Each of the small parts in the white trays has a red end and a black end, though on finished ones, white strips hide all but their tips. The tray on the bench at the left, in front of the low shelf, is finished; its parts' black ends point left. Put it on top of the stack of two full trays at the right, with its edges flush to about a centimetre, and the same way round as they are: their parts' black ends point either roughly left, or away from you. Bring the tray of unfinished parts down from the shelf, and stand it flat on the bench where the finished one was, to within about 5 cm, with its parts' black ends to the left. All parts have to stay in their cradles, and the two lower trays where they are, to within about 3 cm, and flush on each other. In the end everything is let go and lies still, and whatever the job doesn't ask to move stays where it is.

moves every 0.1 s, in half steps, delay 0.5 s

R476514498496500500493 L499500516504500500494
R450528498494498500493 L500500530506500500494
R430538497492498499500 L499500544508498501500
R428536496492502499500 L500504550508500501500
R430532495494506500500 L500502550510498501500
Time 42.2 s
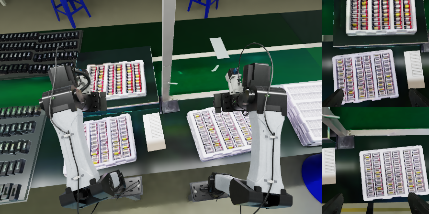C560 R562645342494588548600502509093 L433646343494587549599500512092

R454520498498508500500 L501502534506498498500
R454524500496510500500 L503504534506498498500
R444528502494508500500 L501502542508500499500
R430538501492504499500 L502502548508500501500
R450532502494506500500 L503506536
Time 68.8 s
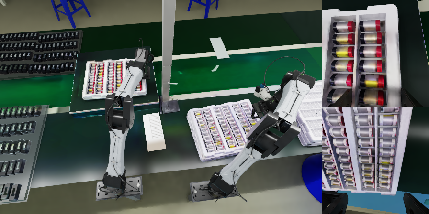C560 R615684347491599495598510517080 L467697424483582555598512513066

L487554461488496499490
L485554431488496499490
L485544413490496497490
L488532421492496497490
L490530419490496495490
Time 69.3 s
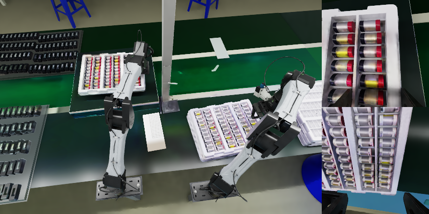C560 R615684347491599495598510517080 L466686424481580557598514514066

L492540417490496495490
L494554403486498495490
L498558428486496495490
L498560428486498495490
L498562422486498495490
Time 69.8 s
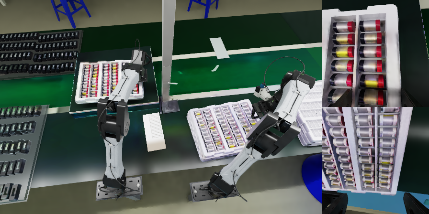C560 R615684347491599495598510517080 L464688412481581556598513515066

L498566400484498495490
L500560426486498495490
L502558428486498495490
L504560420486500497490
L502566400482500497490
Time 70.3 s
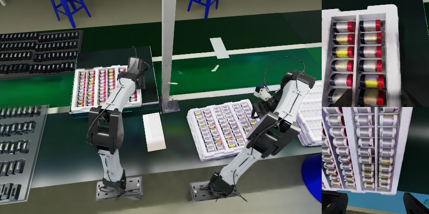C560 R615684347491599495598510517080 L461688399481581556598512516066

L502566426484500497490
L500562428484498497490
L498566418484500497490
L496568399482498499490
L498566426482498499490
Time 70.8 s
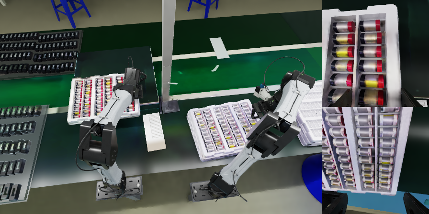C560 R615684347491599495598510517080 L460688384482581556598510517066

L498564426482498499490
L495570415480498500490
L490572395480498500490
L492570421480496500490
L492570423478496502490
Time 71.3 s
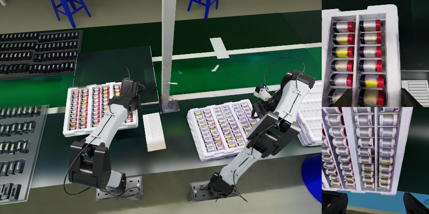C560 R615684347491599495598510517080 L458687370483580557598508518066

L492572417478498502490
L492576397476500502490
L492572423478498502490
L492574429478496502490
L492582421476498504490
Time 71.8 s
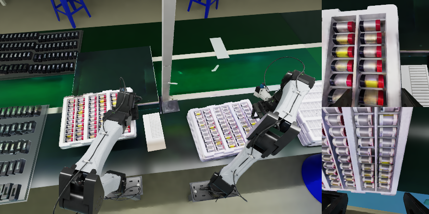C560 R615684347491599495598510517080 L457686357484579559598506519066

L490588403474498504490
L490612423474496504490
L492632451476496504490
L497646466471498506490
L499628466470500504490
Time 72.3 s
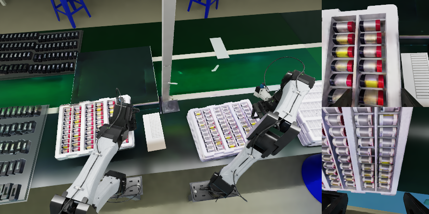C560 R615684347491599495598510517080 L455686343485579560598505519066

L497616468472500504490
L498608474474500504490
L496610472471500506490
L495610465469500506490
L495606463467500505490
